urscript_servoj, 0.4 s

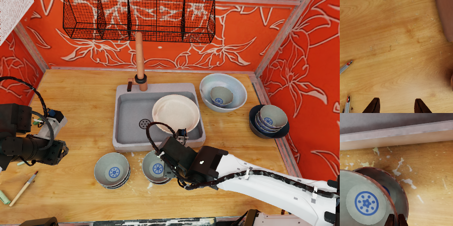R joints 56 82 54 -41 12 56, 203 -61 94, 36 17 -92, 1 -98 -18, 5. L joints 5 63 52 -58 7 18, 238 305 146, 37 -10 -92, -25 -97 0, 38. Camera 0 0 717, 56 -7 -83, -3 -100 7
servoj([0.9833, 1.4367, 0.9489, -0.7226, 0.2152, 0.9713]) # right
rq_move(240) # right
servoj([0.0883, 1.0944, 0.9088, -1.0167, 0.1280, 0.3227]) # left
rq_move(150) # left

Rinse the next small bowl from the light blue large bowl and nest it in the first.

servoj([0.9722, 1.4595, 0.9054, -0.6819, 0.2126, 0.9796]) # right
rq_move(255) # right
rq_move(149) # left
